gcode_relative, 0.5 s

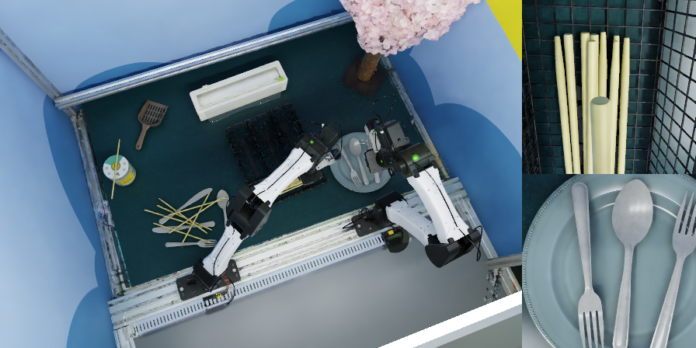R 164 -293 189, 39 0 -92, 0 -100 0, 22. L 208 -93 91, 2 -1 -100, -100 -9 -2, 4. Camera -124 168 1364, 28 -10 -95, -33 -94 0

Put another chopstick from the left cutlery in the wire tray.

T1 G91 G1 X0.0 Y0.0 Z0.0 A0.0 B0.0 C0.0 S23.1
T2 G91 G1 X-1.4 Y3.7 Z-33.6 A0.2 B0.0 C0.2 S0.0
